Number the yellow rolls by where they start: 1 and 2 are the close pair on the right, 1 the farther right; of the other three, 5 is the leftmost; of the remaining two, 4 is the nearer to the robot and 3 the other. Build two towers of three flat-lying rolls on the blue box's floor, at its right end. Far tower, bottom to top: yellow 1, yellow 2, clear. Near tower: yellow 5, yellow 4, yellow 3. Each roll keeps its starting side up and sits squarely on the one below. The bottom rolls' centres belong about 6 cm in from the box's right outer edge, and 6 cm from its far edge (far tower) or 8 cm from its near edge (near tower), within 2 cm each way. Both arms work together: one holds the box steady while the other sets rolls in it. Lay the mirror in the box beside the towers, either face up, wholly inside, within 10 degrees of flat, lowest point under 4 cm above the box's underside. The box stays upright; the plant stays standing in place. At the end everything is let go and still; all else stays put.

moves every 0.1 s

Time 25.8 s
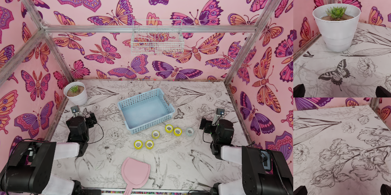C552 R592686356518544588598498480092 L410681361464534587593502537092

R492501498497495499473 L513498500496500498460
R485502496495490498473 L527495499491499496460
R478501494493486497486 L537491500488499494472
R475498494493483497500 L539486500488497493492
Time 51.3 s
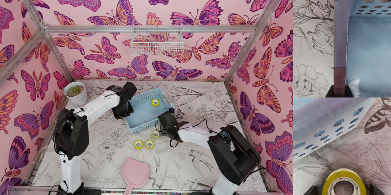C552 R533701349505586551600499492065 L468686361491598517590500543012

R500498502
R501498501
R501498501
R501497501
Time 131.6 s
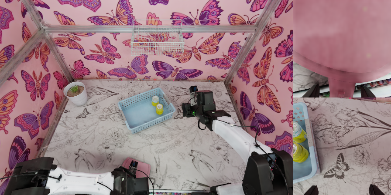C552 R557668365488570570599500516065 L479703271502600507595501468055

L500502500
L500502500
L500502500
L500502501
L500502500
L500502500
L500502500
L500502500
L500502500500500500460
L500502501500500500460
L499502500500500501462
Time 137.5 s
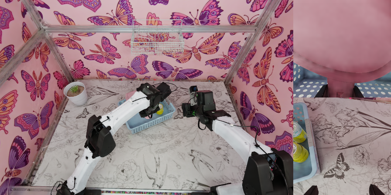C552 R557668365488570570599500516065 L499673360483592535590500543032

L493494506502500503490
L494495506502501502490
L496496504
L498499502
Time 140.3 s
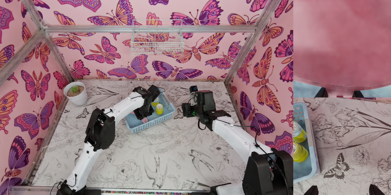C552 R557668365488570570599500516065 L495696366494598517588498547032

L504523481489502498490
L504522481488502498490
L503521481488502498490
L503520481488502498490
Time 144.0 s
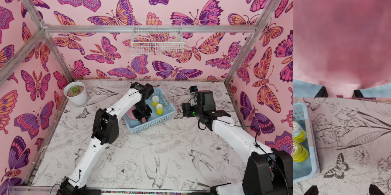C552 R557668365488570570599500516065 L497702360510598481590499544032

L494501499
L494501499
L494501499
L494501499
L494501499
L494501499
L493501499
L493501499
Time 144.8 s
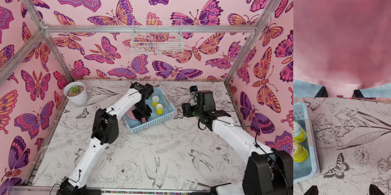C552 R557668365488570570599500516065 L497702360511598481590499544032

L493501499
L494501499499499503524
L494501499499499503524
L493501499499499503522
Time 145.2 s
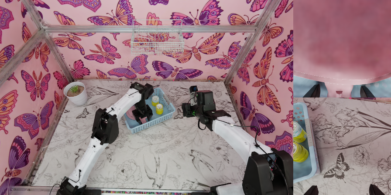C552 R557668365488570570599500516065 L497701360512597480590498544054

L500500500500500500500
L500500500
hold
L499500502
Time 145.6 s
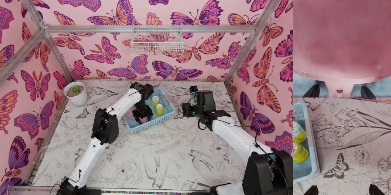C552 R557668365488570570599500516065 L498701359513597479590498544055

L493501505502498503500
L487501507503497506500
L489492507505497504500
L492481506507498503500
L494461509511498500500
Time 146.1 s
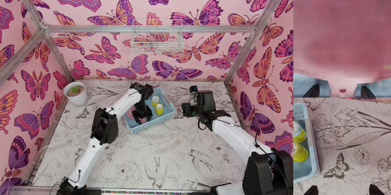C552 R557668365488570570599500516065 L497701358512597478590499544055

L496440515516497497500
L495427515519497495500
L497428516519497494500
L496423514521497493500
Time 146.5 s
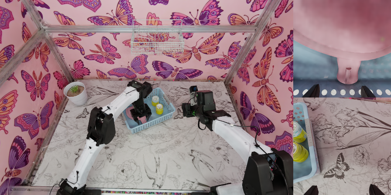C552 R557668365488570570599500516065 L495693357513597481590496544055

L492428508521497492500
L487431500520497493500
L483425493523497491500
L481419490527497489500
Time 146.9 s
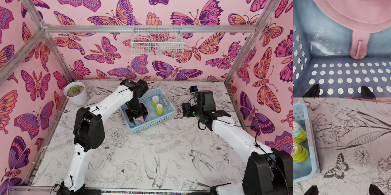C552 R557668365488570570599500516065 L490682349516598485590492544055

L487431499525497490500
L495445513523497491500
L502463523519497493500
L501476521514497496500
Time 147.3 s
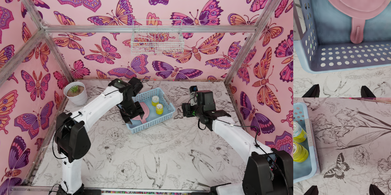C552 R557668365488570570599500516065 L488672346522597494589483542055

L499476518513497497500
L499475519513497497500
L499475517512497497500
L499476512510498497500
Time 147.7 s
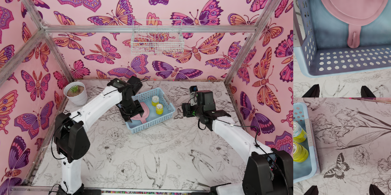C552 R557668365488570570599500516065 L487671349522598500588480542055

L501480508507499497500
L501487504504499498500
L501497502
L500504499
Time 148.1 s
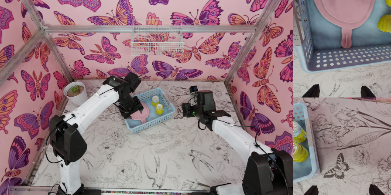C552 R557668365488570570599500516065 L488665350525597506587475542055

L500504499
L500505499
L500504499
L500504499
L500504499
L500504499
L500504499
L500504499
L500504499
L500504499
L500504499
L500504499
L500503499
L500502499
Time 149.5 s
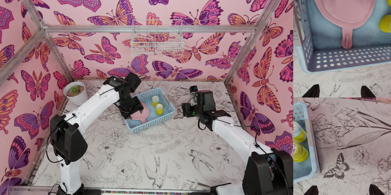C552 R557668365488570570599500516065 L488666350524597506587476542055

hold
hold
hold
hold
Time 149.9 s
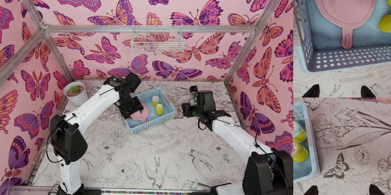C552 R557668365488570570599500516065 L488666350524597506587476542055

done
